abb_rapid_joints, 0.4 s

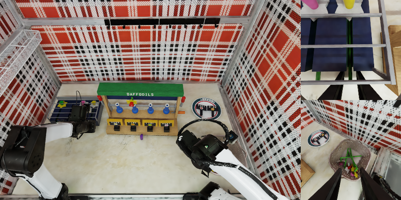R joints 37 54 48 -89 49 95, 156 -346 200, 40 -64 -65, -84 -54 1, 43. L joints -6 98 45 -4 -3 -5, 385 269 33, 55 -1 -84, -2 -100 0, 29. Camera -130 -72 877, 64 1 -77, 0 -100 -1
T_ROB_R: MoveAbsJ [37.2,53.7,48.3,-88.8,49.3,95.1], vmax, fine, tool0;
T_ROB_R: g_MoveTo 43.4;
T_ROB_L: MoveAbsJ [-6.2,97.8,44.7,-3.6,-3.0,-4.5], vmax, fine, tool0;
T_ROB_L: g_MoveTo 29.0;

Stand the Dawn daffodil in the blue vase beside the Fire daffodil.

T_ROB_R: g_MoveTo 43.5;
T_ROB_L: MoveAbsJ [-6.4,97.7,44.8,-3.4,-3.2,-5.1], vmax, fine, tool0;
T_ROB_L: g_MoveTo 25.7;
